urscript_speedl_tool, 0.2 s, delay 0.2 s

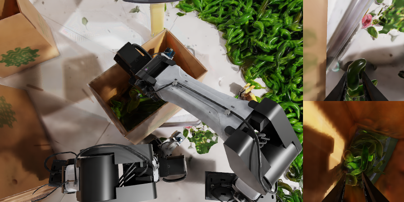R -37 645 250, -8 95 31, 81 25 -54, 38. L -2 831 76, 11 85 51, 63 34 -70, 35. Camera 905, -4 96 29, 100 4 0

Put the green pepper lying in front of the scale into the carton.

speedl(in_tool([0.138, 0.000, -0.147, -0.19, 0.19, 0.11]), a=5) # right
rq_move(150) # right
speedl(in_tool([0.110, -0.049, -0.196, -0.12, -0.02, 0.00]), a=5) # left
rq_move(169) # left
